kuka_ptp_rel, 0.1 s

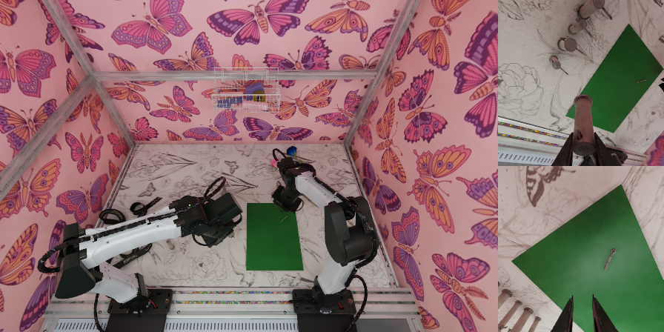R joints 17 99 70 -54 -9 51, 312 -181 80, 7 18 -98, -55 -81 -19, 18. L joints -62 87 75 -60 -8 -97, 175 19 168, 25 -22 -94, 55 -77 33, 19. Camera -126 -62 882, 63 1 -78, 0 -100 -1

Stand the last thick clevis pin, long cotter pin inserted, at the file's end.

R: PTP_REL {A1 -0.23, A2 1.32, A3 -0.12, A4 0.43, A5 1.76, A6 2.23}
R: GRIP(17.8)
L: PTP_REL {A1 -0.18, A2 0.85, A3 1.16, A4 -2.29, A5 0.96, A6 -3.50}
L: GRIP(0.0)
